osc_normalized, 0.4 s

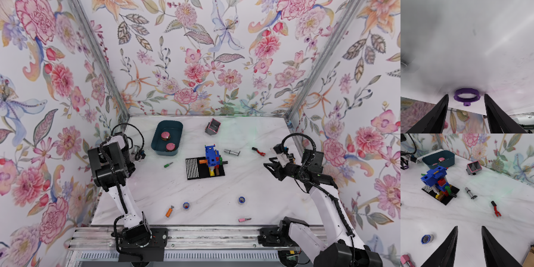R 270 -254 187, 64 52 -57, 63 -78 0, 40. L 308 470 17, -18 19 -97, -73 -68 0, 63. Camera -124 71 882, 63 -1 -77, 0 -100 1

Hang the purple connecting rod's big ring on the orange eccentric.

[0.000, 0.000, 0.000, 0.000, 0.000, 0.000, 0.12, 0.000, 0.000, 0.003, 0.000, 0.000, 0.000, -0.35]
